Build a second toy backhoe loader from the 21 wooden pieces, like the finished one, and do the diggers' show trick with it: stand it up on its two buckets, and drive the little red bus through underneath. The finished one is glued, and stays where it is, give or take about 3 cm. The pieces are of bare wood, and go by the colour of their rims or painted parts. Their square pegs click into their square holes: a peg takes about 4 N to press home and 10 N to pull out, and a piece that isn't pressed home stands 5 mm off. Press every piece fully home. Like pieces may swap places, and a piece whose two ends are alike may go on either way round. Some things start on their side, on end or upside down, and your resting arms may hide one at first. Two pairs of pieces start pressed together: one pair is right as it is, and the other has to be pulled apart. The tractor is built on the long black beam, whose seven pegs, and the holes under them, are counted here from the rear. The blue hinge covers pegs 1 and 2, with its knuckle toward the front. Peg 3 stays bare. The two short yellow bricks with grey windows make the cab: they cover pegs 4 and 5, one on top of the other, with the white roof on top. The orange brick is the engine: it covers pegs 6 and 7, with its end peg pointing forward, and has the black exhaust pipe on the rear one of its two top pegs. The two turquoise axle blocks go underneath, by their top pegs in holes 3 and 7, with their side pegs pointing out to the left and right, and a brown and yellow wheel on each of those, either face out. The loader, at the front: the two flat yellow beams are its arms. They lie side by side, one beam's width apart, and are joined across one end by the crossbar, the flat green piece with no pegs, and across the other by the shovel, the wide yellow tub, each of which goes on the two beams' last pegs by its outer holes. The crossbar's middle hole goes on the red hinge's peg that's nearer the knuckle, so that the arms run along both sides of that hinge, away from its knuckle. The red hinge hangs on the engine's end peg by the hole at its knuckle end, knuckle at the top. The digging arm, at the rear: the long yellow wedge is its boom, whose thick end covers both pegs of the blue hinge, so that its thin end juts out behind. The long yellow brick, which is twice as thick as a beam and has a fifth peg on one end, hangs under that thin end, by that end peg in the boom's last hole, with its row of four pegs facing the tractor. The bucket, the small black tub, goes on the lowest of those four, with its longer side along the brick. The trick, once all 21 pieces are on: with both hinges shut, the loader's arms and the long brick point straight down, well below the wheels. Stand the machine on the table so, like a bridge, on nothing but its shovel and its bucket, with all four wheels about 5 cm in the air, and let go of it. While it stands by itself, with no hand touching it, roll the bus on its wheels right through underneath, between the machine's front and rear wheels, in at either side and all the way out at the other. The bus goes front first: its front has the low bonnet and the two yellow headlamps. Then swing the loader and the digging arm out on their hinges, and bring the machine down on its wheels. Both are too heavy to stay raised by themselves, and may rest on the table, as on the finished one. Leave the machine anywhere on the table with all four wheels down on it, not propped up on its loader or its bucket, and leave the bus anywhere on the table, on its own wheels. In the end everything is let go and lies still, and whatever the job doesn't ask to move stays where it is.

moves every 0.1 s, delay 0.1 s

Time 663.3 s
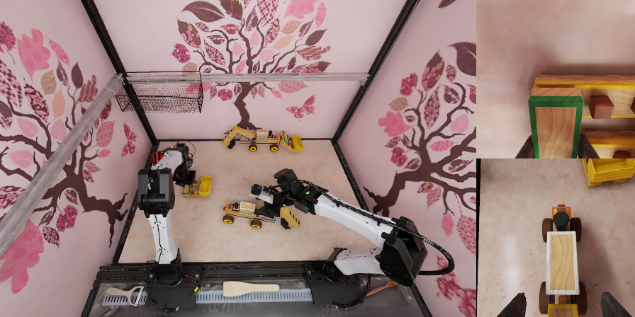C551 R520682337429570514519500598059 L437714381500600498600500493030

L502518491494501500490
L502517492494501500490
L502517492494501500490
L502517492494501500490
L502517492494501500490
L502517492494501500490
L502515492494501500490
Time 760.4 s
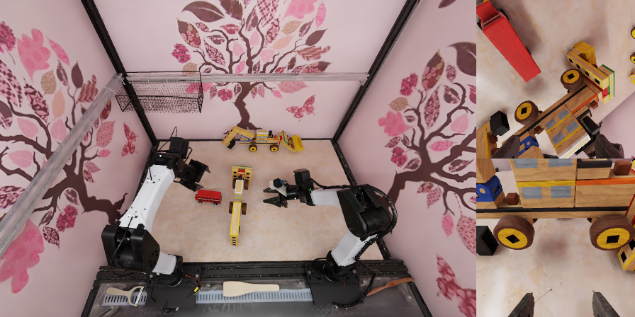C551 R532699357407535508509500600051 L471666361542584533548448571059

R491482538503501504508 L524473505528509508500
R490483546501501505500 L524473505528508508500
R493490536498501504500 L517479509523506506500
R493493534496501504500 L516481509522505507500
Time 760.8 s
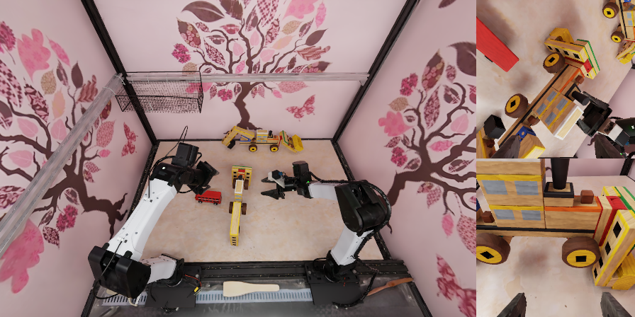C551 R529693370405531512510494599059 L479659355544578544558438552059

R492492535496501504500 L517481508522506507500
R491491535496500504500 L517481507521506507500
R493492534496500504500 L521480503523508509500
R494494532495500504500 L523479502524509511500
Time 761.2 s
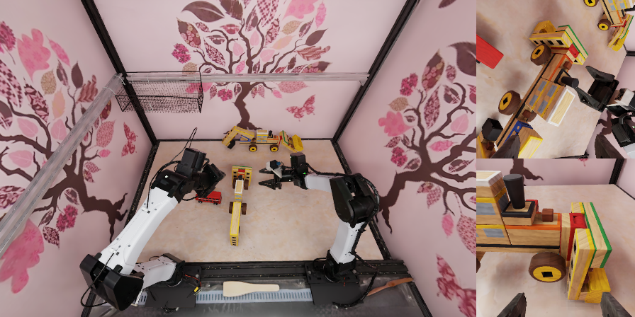C551 R527690379405527512511494599059 L484656352544575549565435540059

R489501522494500503500 L526483503523510515500
R484507513493500502500 L527485506521510517500
R486508505494500501500 L522490510519509519500
R489506504496500501500 L520493512517508521500
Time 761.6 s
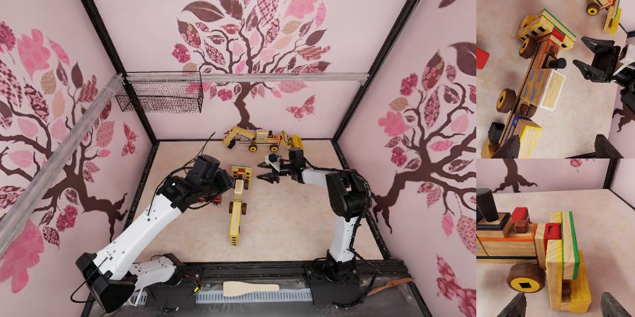C551 R525689385404525512512498599059 L494654346542574552580442518059

R492502504 L516499512514508522500
R494502505 L514503511512508523500
R494503505 L512507511509508524500
R494503505 L511509511508509525500
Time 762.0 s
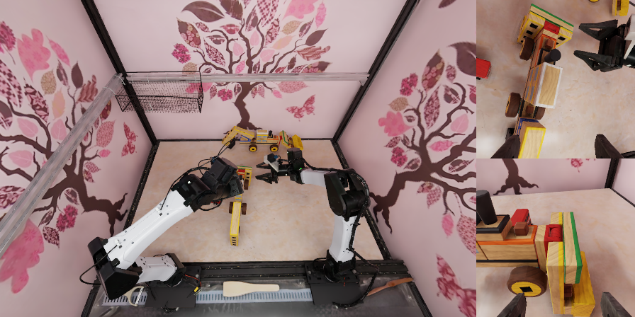C551 R524689385404524512512499599059 L499658345532580551592461505059

R495503504 L509511511507509526500
R497502502 L507513510506509526500
R499501502 L506514511505509524500
L505513513505508521500
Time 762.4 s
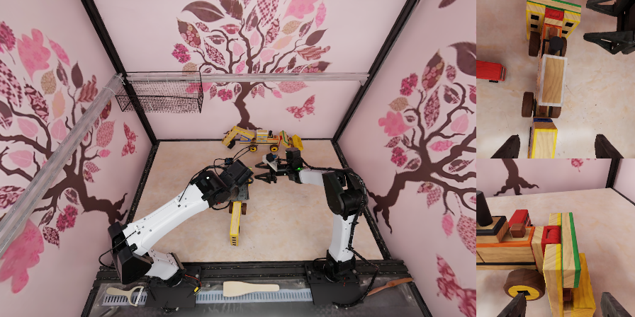C551 R523690386404524511511500599059 L501663344519586547598481495059

L504511514505506518500
L504505514506504512500
L504502515507502507500
L504501516508501504500
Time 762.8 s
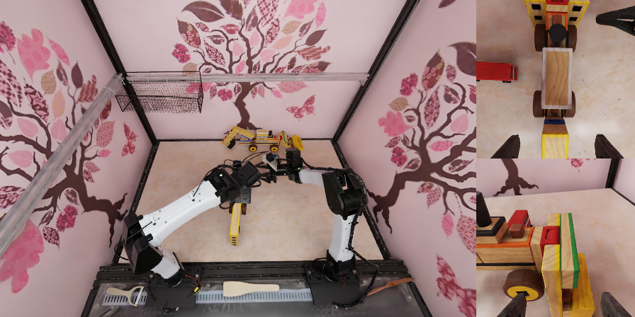C551 R523690386404524511511500599059 L501668344508590544599497488059

L504502517508500502500
L504505519508499502500
L505508519507499502500
L505509519507499502500
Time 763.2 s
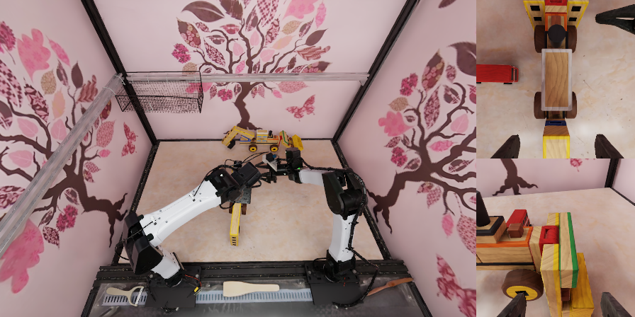C551 R523690386404524511512500599059 L502669344508589544599498487059

L504507518507499502500
L504506517507499502500
L504505516507499502500
L504504515506499502500
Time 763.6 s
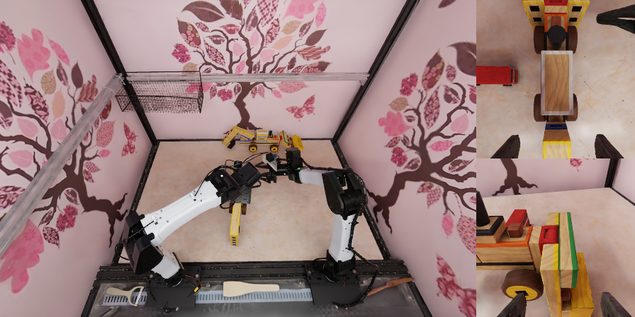C551 R523690386404524512512500599059 L502669345508589545599498487059

L504503515506499502500
L504503515506498502500
L504503513506498502500
L503501510505499501500
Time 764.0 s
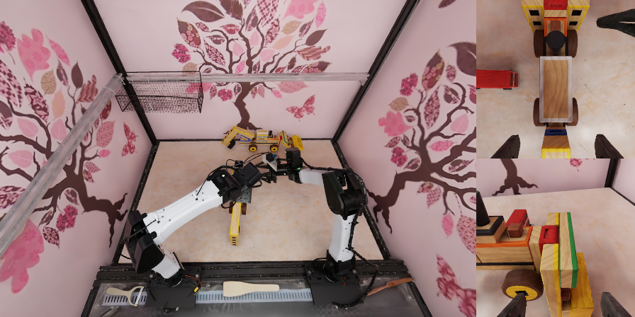C551 R523690386404524512512500599059 L502671348506588547599500487059

L501499506503499500500
L501499502
hold
hold
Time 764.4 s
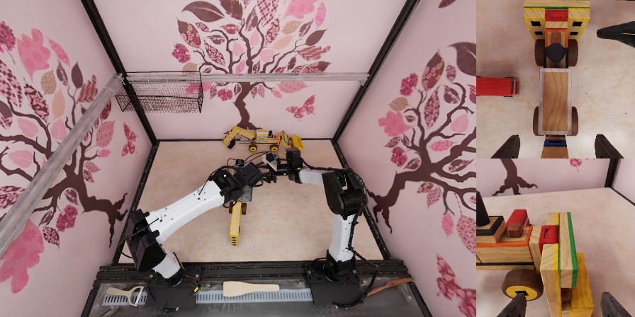C551 R523690386404524512512500599059 L503670349506586550599500488059

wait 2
R500500500500500500494 L500504501
R500500500500500500494 L500508503
L500516508
L501522512
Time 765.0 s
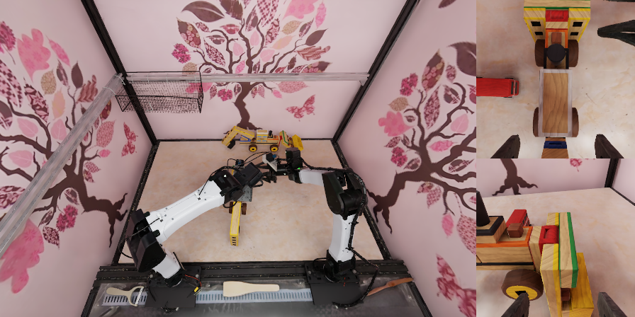C551 R523690386404524512512500599053 L502672350505587550599501489059

R496499501 L503525515
R491497503502500500500 L505524515
R492497503 L507515511500502497500
R488498503 L507512510501502497500
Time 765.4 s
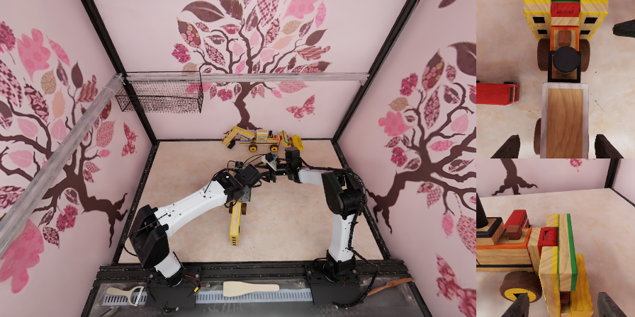C551 R522690387404524511511499599053 L501680354503587549599503490059

R487500504 L508511509500502497500
R485501505 L507513508500502497500
R487500504 L505512507499502498500
R491501503 L505510504499502497500
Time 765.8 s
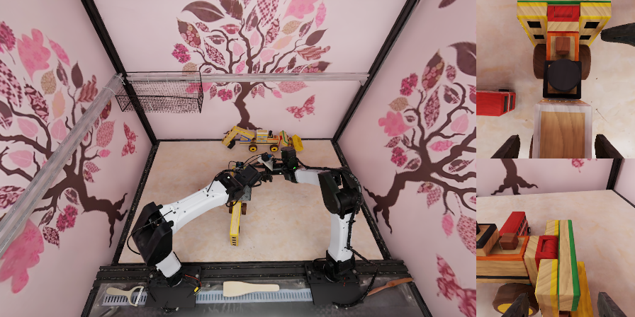C551 R517690387404525511510498599053 L502684357503586550599503490059

R494501502 L506507504499502497500
R495502501 L505506502499502497500
R497504499499501500500 L505505501498502498500
R498505498498501500500 L504504500498502498500
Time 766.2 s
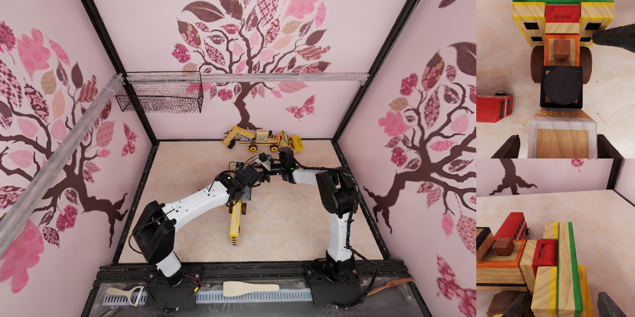C551 R515691387404525511511498599053 L503685358504586551599502489059

R499505498 L504503500498502498500
R499505498 L504502500498501498500
R499504498 L503502500498501498500
R499504498 L503503499498501498500
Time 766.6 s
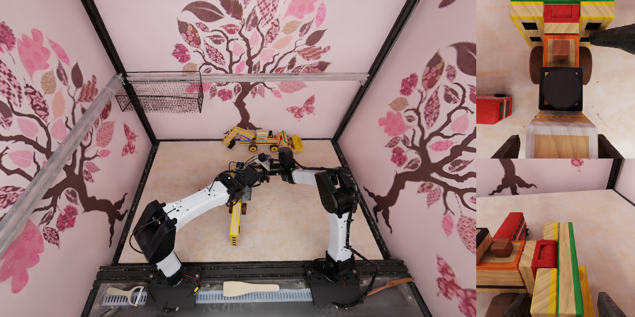C551 R515691388404525511511498599053 L503686358504586551599502489059

R500504498 L503502500
R500504498 L503501500
R500504498
R500504498
